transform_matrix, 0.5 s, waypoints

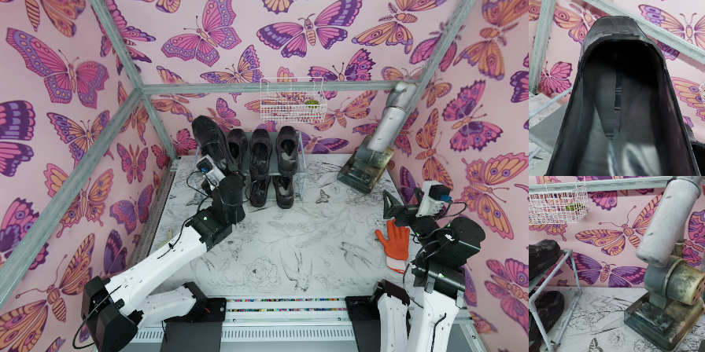R 233 -326 351, 99 10 -4, 9 -99 -3, 92. L 328 203 363, 95 31 -7, 31 -86 40, 68. Camera -127 65 868, 64 0 -77, -1 -100 -1
right matrix: 0.040 0.095 0.995 0.233 -0.030 -0.995 0.096 -0.326 0.999 -0.034 -0.037 0.351; gripper: 0.092
left matrix: -0.061 0.314 0.947 0.328 0.405 -0.860 0.311 0.203 0.912 0.402 -0.075 0.363; gripper: 0.068

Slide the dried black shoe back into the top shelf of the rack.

right matrix: 0.040 0.095 0.995 0.233 -0.031 -0.995 0.096 -0.326 0.999 -0.034 -0.037 0.351
left matrix: 0.325 0.206 0.923 0.392 0.015 -0.977 0.213 0.292 0.946 -0.055 -0.321 0.311; gripper: 0.027
